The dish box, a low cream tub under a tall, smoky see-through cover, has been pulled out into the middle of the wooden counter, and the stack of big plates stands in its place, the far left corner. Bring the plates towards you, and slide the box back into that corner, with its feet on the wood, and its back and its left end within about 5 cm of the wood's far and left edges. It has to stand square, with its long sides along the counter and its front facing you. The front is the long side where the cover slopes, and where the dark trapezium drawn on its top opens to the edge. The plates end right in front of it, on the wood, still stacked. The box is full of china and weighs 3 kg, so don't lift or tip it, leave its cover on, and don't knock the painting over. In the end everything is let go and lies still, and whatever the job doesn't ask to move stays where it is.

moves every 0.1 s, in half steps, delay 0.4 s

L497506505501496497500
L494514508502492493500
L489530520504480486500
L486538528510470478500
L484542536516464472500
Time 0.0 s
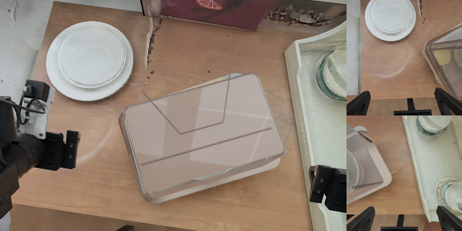C576 R578652254504588546599504483092 L443652276506589546599502484092

L486536542521462466500
L486532550524460463490
L488530554526462463490
L488532556527462460488
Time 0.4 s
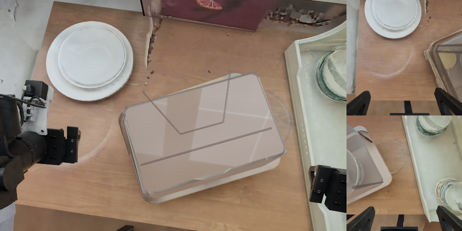C576 R578652254504588546599504483092 L440662278506590544600496495092

L488530556527462460494
L488526556529464458491
L487524559529466458494
L486526557529466458490
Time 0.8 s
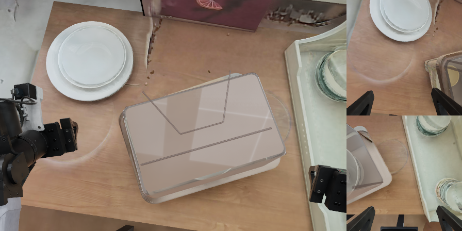C576 R578652254504588546599504483092 L436673284509587549597481516080

L487528559528468456493
L487532559526470454490
L485536559523470453493
L484538557523472453491
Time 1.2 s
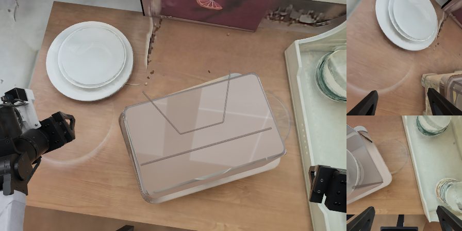C576 R578652254504588546599504483092 L432683290514580558585461534067

L486536555523472453494
L485534553522474451494
L485530553522476451500
L486528548521478452500
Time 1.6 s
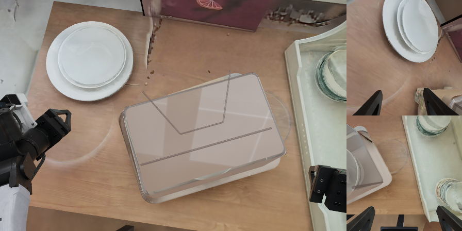C576 R578652254504588546599504483092 L429692295518574564571445544057

L488522543520482456500
L490510536520486464500
L493502531518490469500
L496498526517492474500
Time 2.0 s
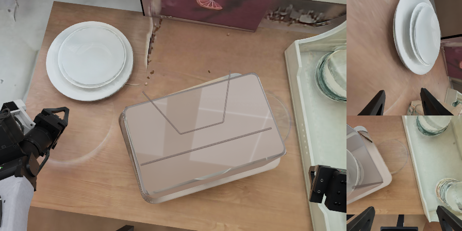C576 R578652254504588546599504483092 L425703299523567571549429551051

L496500522514494477500
L497504518512496477500
L498504513511496480500
L499498511508498485500
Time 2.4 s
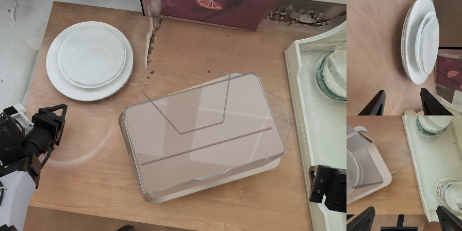C576 R578652254504588546599504483092 L423708303527559576532420551051

L500500508508498485500
L499500511508498485500
L498506507506498486500
L501504504505500488500
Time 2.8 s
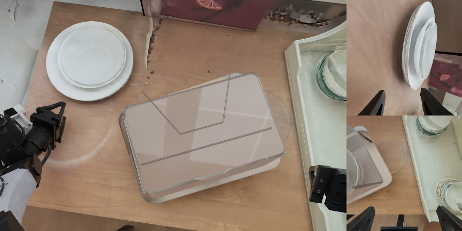C576 R578652254504588546599504483092 L422710304528556578524417551051

L503498503506502492500
L503494503506504494500
L503496501505504494500
L502498499503504495500
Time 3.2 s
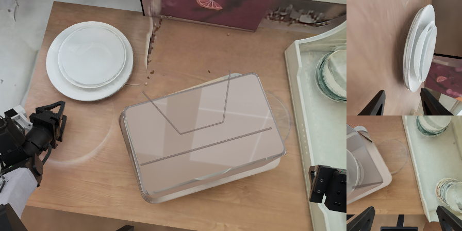C576 R578652254504588546599504483092 L422711306529554579519416550051

L502498499503504495500
hold
L510506513
L517512526
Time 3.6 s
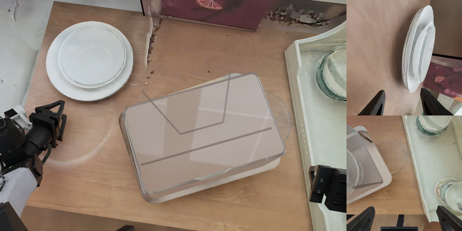C576 R578652254504588546599504483092 L422710306529553580519415549051

L527520546
L532518563506502498500
L524508572509500501500
L512500572512498505500
L501498558509496503500
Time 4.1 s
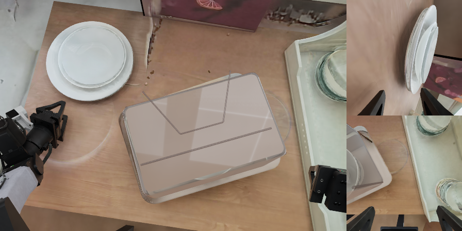C576 R578652254504588546599504483092 L423714307531554578516416551051

L500502548508496504500
L499502532503496503500
L498502521
L498502515501496502495
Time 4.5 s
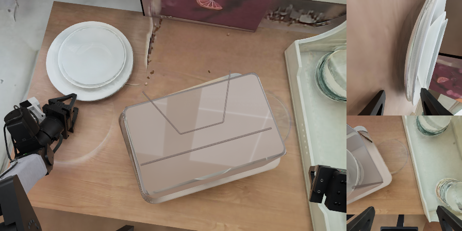C576 R578652254504588546599504483092 L428717315533552579517414549051

L498502513501498502495
L500502513501498502492
L500500513503498501492
L500498513503498501492
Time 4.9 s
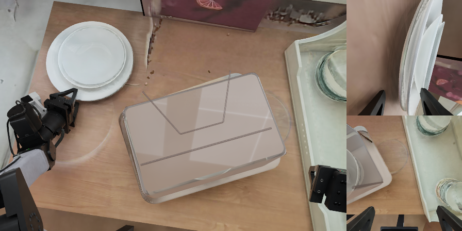C576 R578652254504588546599504483092 L428717317532551580517414548048

L500498513503500501492
L500498515503500501492
L500498515503500501492
L500498513503500501492
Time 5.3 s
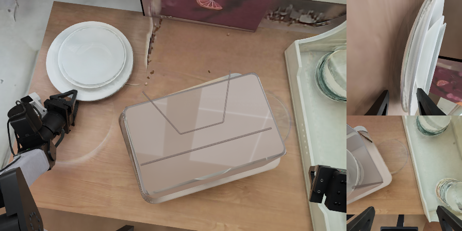C576 R578652254504588546599504483092 L428718317532552580517414549038

L500496515503500501492
L500494515503500501492
L500494515503500501492
L500496513503500501492
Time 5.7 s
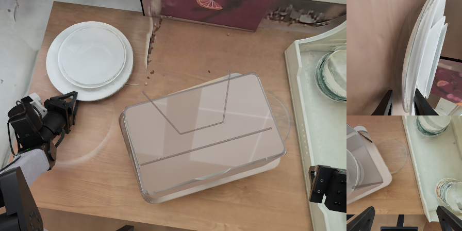C576 R578652254504588546599504483092 L428718317532552579517414549025

L499500511501498502492
L499502509501498502494
L498504507498498501495
L500504506498500501495
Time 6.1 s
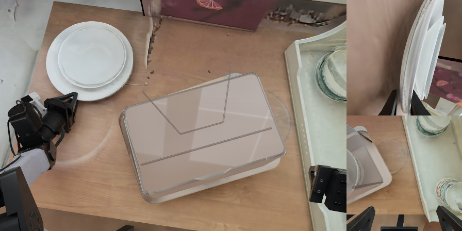C576 R578652254504588546599504483092 L428717318532551580517414548015

L500502506500500500495
L498502507500500500495
L499502509501500502495
L499502509501500502495
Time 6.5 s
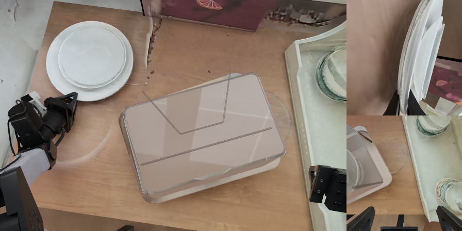C576 R578652254504588546599504483092 L428717318532551580517414548009

L499500509501500502495
L499500509501500502506
L499500509
L499500503
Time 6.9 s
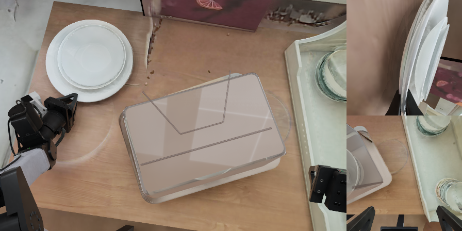C576 R578652254504588546599504483092 L428717318532551580517414548006

L497500497
L496500480
L495502464
L497502442
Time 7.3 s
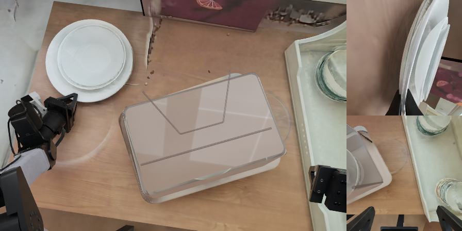C576 R578652254504588546599504483092 L428717318531551580517414548006

L495502422498504501500
L492504408496506501500
L494504406496508501500
L498504404496508501500
L501504403496510501500
L505504402496512501500
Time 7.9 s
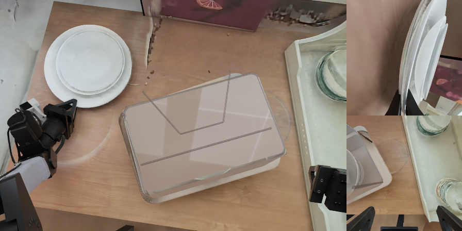C576 R578652254504588546599504483092 L427717310530550581517413547007

L507504401498514501500
L509506401498514501500
L511506400498514501500
L515506401498516501500
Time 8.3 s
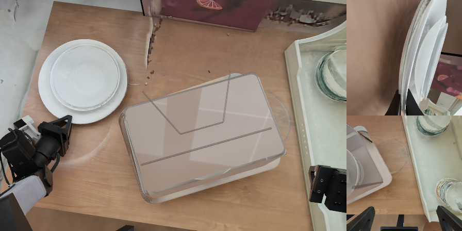C576 R578652254504588546599504483092 L424717298529551581516414548007

L517506400498516501500
L520506402498518501500
L522506401498518501500
L525508404500518500500
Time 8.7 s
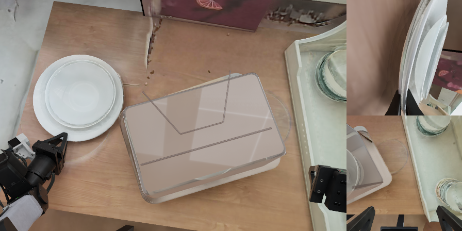C576 R578652254504588546599504483092 L422717284529552581517414549007

L528506409499518498506
L532506429501518497500
L535506437499518498500
L535506443499516498500
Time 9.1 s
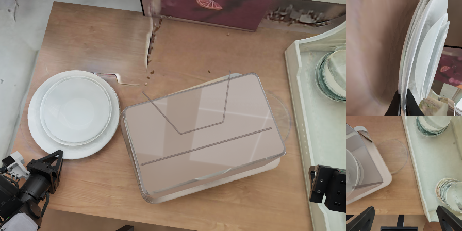C576 R578652254504588546599504483092 L420717273529553580518415550007

L533506444499514496500
L533506456498512494500
L532504461496512495500
L530504463496512495500
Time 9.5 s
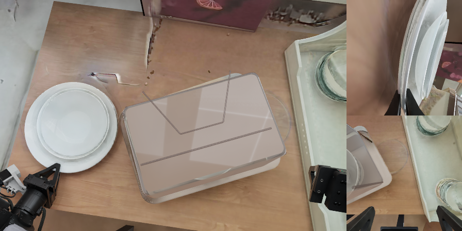C576 R578652254504588546599504483092 L419717265530552580521415548008

L530506461496510495500
L530504463496510493500
L528504468496508493500
L526504469496508493500
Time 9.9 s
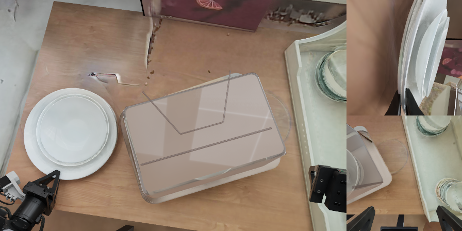C576 R578652254504588546599504483092 L420717261531552579523415547007

L527504471496508493500
L526504475496508493500
L525504480496506493500
L524504482496506493500
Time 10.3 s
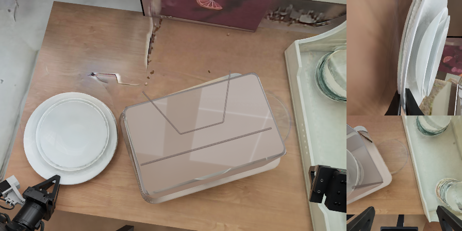C576 R578652254504588546599504483092 L420717258532552579523415547007

L524504484496506493500
L524504484496506493500
L524504484496506493500
L524504484496506493500
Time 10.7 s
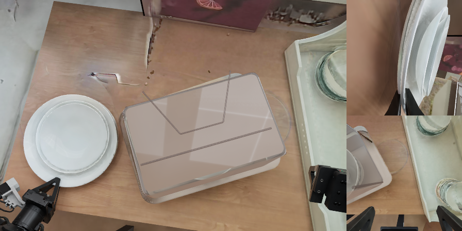C576 R578652254504588546599504483092 L420717257532552579524415546007

L524504484496506493500
R496504501505500503500 L517504488496504495500
R492508500508500506500 L510502493499502496500
R484518503519502515500 L505500496499500498514
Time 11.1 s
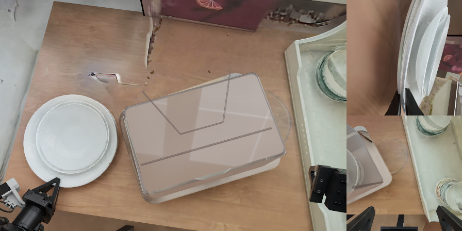C576 R578652254504588546599504483092 L420717257533552579524415546007

R476512503532504523500 L500500500500500500500
R468514506543506531500 L499502498498500501507
R464512513547506536500
R462516520547504542493 L502496493501500496512
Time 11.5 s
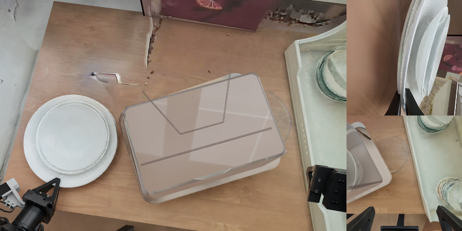C576 R577656253502590545598506483092 L420717257533551580524414545013

R463516524545504545493 L500492487501500496512
R462518525544502547493 L500478473499500496510
R460516521542500548500 L502462460498500494500
R462510518538500547495 L531444459496500489500
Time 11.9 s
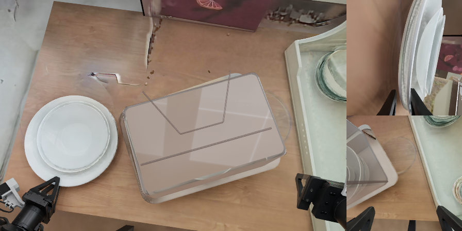C576 R574665251491582556595524479089 L420718257532553579525415547025

R464506518535498546500 L563432466497504482500
R468494518530496537500 L572438476496506480500
R471492513527496533500 L578440495499510477510
R472492511527496532500 L583440512502514474510
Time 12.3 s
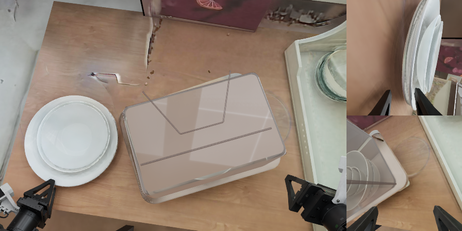C576 R569674251477571566585548478081 L416715253529554579524416549034

R473498506525496534500 L585434524507516475506
R470502505522494537494 L580430536513518473509
R468502506523494539494 L576432548518520469509
R470498505521494535500 L563438547518520471505
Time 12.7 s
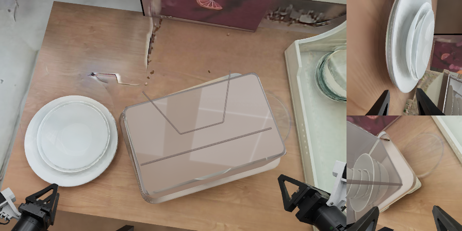C576 R566680251465560572573566481080 L426707252535554577526416547044

R470502503519492540500 L555440556524522476508
R470502503517492543500 L551440564528526477507
R476498503516492537500 L541446552526522482500
R473500502515490541500 L543450551527524479507
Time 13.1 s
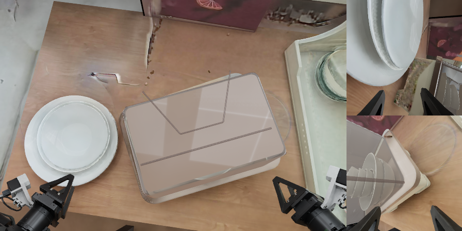C576 R562685251456552574562577483074 L437701257548549573526413541052

R471500503516490545500 L548454554529530478507
R466506500514488552500 L566458557532540475509
R466502498512486551500 L567462553532540475505
R475488501514488540500 L551462536527530479500
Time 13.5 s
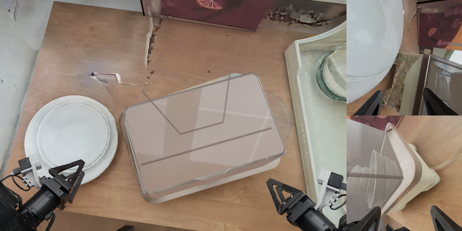C576 R559689251447541574548587486074 L442695265558539571525408530062

R479480500515490533500 L546464521524526482500
R479480498514490531500 L543468510520524483500
R479484498511490530500 L547478502516524483500
R480486496509490529500 L543482497512522484500
